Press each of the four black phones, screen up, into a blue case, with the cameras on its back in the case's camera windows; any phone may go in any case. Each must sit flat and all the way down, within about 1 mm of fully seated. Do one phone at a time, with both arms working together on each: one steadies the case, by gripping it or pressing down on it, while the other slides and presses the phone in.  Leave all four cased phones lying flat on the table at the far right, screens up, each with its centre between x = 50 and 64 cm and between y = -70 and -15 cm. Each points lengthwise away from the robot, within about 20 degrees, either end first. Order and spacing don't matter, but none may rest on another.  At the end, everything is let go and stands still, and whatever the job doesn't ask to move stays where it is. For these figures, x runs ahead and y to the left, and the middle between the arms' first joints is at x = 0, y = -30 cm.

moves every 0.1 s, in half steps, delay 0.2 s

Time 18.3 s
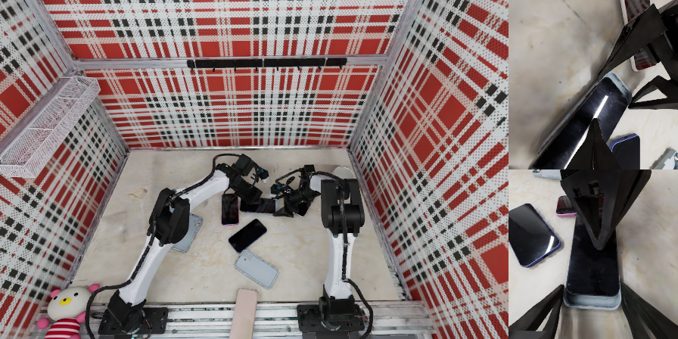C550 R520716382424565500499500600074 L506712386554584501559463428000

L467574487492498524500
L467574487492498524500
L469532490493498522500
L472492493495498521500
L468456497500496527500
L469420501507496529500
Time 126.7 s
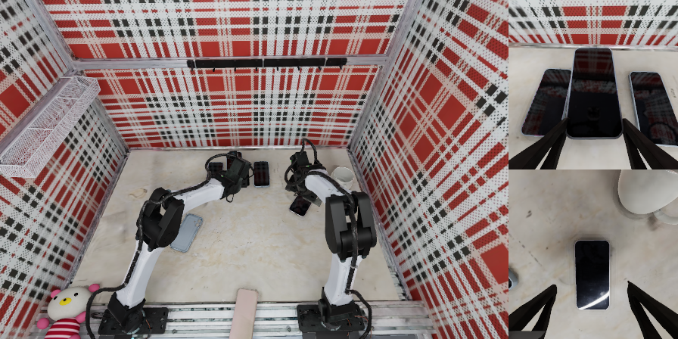C550 R552702390522591535584501446096 L478704416495564576600501505074

R500506500 L532512509506504489490
R499504499 L534500510509504486490
R499504499 L534496510509504486490
R499504499 L534496510509504486490
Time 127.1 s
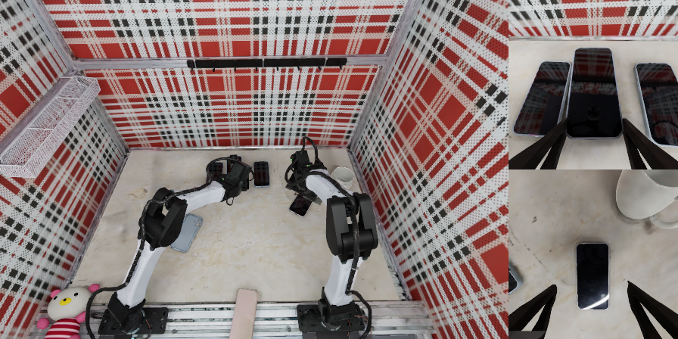C550 R552701391522591536584501446096 L478708415494566575600503505074

R499504499 L534498510509504486490
R499504499 L532496511509504486490
R499504499 L532496511509504486490
R499504499 L529492514511504485490
R499504499 L525484515512502486490
R499504499 L516504512509504492490
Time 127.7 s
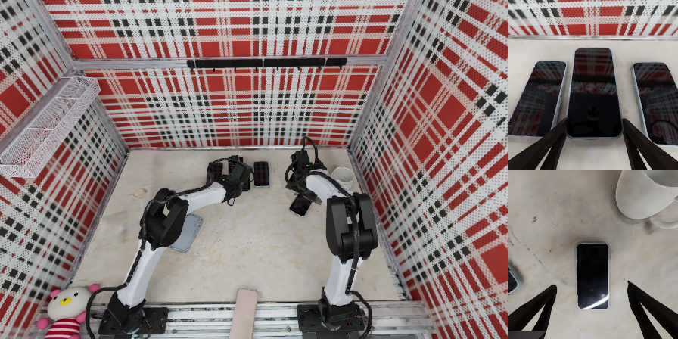C550 R552701391522591536584501446096 L480709416497565576600500503074

R499504499 L511530506503506497490
R499504499 L504544499499506501490
L498546491491506505490
L497524494494504505523
